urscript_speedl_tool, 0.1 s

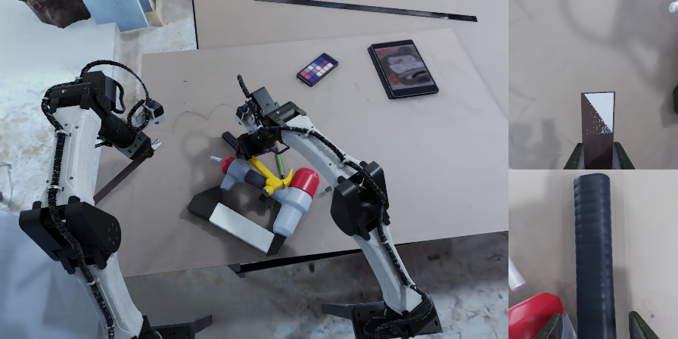R -40 743 398, -48 88 7, 78 38 50, 51. L -300 648 353, 20 98 10, 77 -10 -63, 21. Camera 791, -2 91 42, 100 2 0

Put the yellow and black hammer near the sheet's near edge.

speedl(in_tool([0.000, 0.000, 0.000, 0.00, 0.00, 0.00]), a=5) # right
rq_move(225) # right
speedl(in_tool([0.000, 0.000, 0.000, 0.00, 0.00, 0.00]), a=5) # left
rq_move(255) # left
